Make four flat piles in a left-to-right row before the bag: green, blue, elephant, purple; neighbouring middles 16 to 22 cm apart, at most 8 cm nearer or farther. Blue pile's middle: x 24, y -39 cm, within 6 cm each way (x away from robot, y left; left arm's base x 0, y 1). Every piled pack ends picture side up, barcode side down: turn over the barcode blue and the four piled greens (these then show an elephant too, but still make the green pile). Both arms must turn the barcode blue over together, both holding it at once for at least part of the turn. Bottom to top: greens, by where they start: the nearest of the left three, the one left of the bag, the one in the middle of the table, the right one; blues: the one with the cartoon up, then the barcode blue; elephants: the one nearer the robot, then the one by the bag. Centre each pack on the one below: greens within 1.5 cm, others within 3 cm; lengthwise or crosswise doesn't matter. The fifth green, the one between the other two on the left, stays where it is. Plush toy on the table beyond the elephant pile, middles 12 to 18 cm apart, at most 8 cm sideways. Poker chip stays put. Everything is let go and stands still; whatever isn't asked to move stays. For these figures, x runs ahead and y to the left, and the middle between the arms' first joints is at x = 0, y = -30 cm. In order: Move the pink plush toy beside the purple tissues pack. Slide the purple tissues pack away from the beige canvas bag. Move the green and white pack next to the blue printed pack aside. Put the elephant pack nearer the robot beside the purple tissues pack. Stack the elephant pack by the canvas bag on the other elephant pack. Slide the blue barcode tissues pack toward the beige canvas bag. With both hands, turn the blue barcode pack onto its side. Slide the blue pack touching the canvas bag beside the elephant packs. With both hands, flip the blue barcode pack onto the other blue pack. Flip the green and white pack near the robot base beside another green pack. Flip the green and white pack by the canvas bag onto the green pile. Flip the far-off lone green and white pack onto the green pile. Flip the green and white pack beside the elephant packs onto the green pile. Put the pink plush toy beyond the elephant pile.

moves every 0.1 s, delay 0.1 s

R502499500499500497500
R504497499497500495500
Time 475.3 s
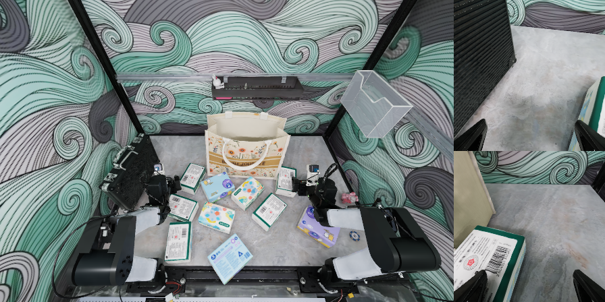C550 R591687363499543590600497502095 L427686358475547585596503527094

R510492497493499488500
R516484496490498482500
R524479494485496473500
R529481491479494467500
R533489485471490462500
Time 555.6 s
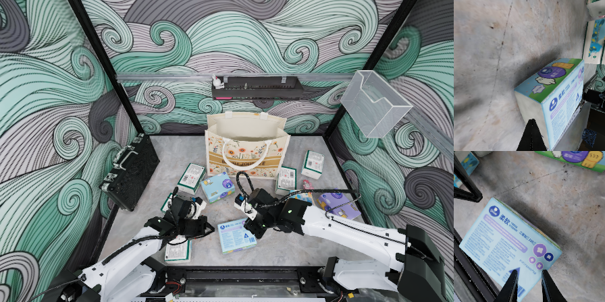C550 R524684308459591507566524572019 L489692301571569514570429496000

R527516503454515526482 L501502493497502499500
R521516497459513528500 L501502493497502499500
R508510492473507523500 L500503493497501499500
R497504492485503518500 L500503494
R492496494494499513500 L499503495
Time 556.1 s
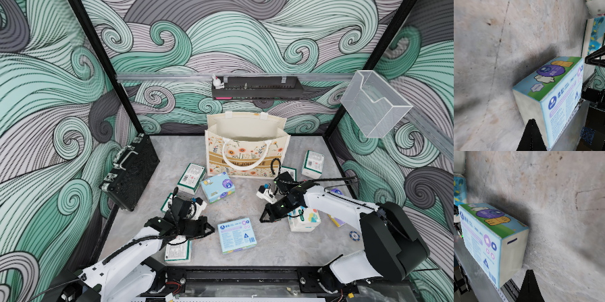C550 R535694311437575480567565535000 L489692300572569512570428496000

R494495497497499509500 L500501497
R497496498498499505500 L500501498
R499497497498500503500 L500501498
R500498497498500502500 L500501498
R501498497497500502500 L500501498
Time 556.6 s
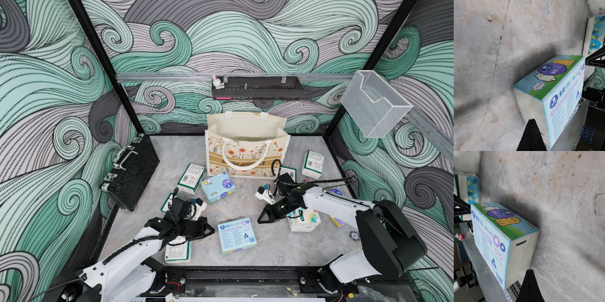C550 R533693311433571479562569536000 L489692300572569512570428496000

R501498497497500502500 L500501498
R501498497497500501500 L500501498
R501498497497500501500 L500501498
R501498497
R501498497497500501500
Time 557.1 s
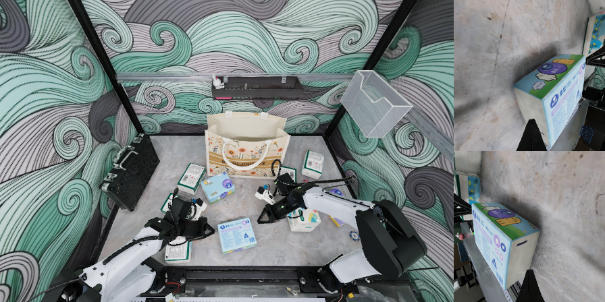C550 R533693310433571479562570536000 L489693299572569511570428497000

R501498497
R501498497
R501498497497500501500
R501498497
R501498498
R501499498
R501499499
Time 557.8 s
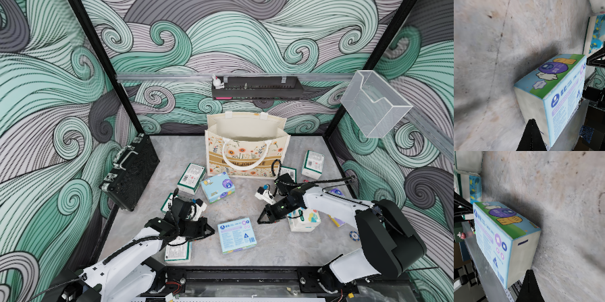C550 R533693310432570477561571535000 L489693299572569511570428497000

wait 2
R499501500 L499502500
R498504500 L499505500
R494509499 L499510499
R491514499500499500500 L499513500501499500500
R490516499 L500514502
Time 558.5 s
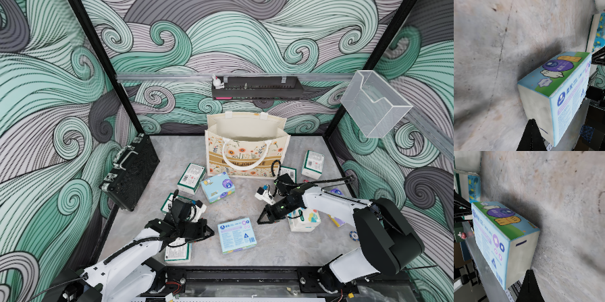C550 R532695310432570477561571535000 L488696297571570510570429498000

R488516498 L501512504502498499500
R487511499500500500500 L505509505502498500500
R486506499 L507507505
R485503499 L509505507502498501500
R485501499 L509505509502497502500
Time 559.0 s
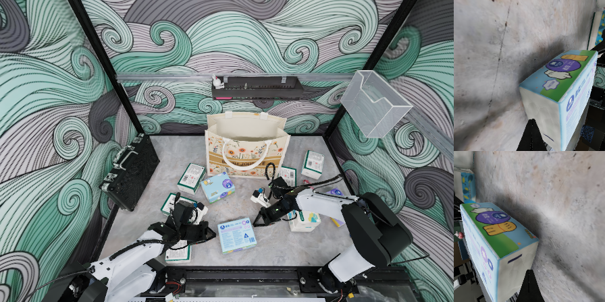C550 R528699309432569475560571536000 L491698297573568509568427497000

R487500499500501501500 L509500511503497500500
R489498499500500502500 L509495513505497499500
R489496499500499503500 L510489515507498496500
R487493498500498505500 L512485517508499495500
R488493499501498505500 L510485516508500495500
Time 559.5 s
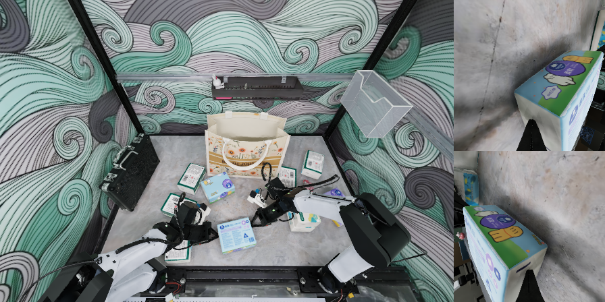C550 R525699308432569475559572536000 L493699297572568510569427499000

R489493499501498505500 L510486516508500495500
R489490499503497505500 L509484517511503496500
R489487500505496506500 L509481517513505496500
R489482501510493507500 L508476519518510497500
R489477502515490509500 L508471521522514498500
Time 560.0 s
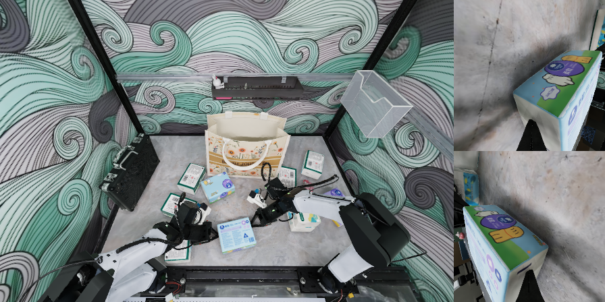C550 R525699308432569475559572538000 L493698297572569509569428494000

R488470504522486510500 L508465523528520498500
R488465506526484511500 L507462523531524498500
R488461507531481512500 L508459523535529498500
R487459509534479512500 L508457520537533498500
R486458510538477512500 L508458518539536498500
